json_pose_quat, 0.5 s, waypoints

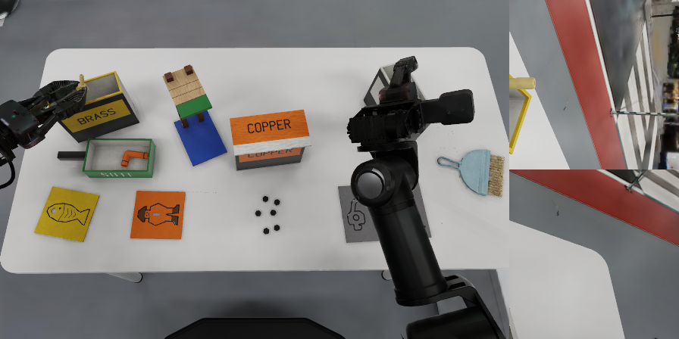R 601 -343 174, 65 -58 -50, -73 -29 -62, 86. L 600 379 159, 77 -58 -26, -60 -80 0, 18. Camera 145 8 848, 37 -1 -93, 0 -100 1
{"right": {"position": [0.601, -0.343, 0.174], "rotation": [0.015, -0.628, 0.595, -0.501], "gripper": 0.086}, "left": {"position": [0.600, 0.379, 0.159], "rotation": [0.194, 0.753, -0.253, 0.576], "gripper": 0.018}}

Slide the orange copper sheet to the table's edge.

{"right": {"position": [0.602, -0.343, 0.175], "gripper": 0.094}, "left": {"position": [0.599, 0.378, 0.156], "rotation": [0.197, 0.752, -0.253, 0.575], "gripper": 0.034}}
